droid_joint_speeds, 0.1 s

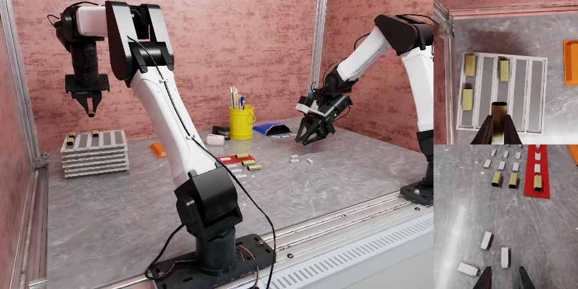R joints -1 115 70 -46 -54 -91, 346 -172 56, 0 79 -61, 100 0 0, 29. L joints 17 130 133 -66 8 18, 526 424 180, 46 -2 -89, -8 -100 -2, 15. Camera -370 485 360, 85 -42 -32, -44 -90 0

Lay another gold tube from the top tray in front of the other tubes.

[-0.01, 0.03, 0.03, -0.06, -0.01, -0.06, 0.69, 0.00, -0.02, -0.01, 0.01, 0.00, 0.00, 0.90]
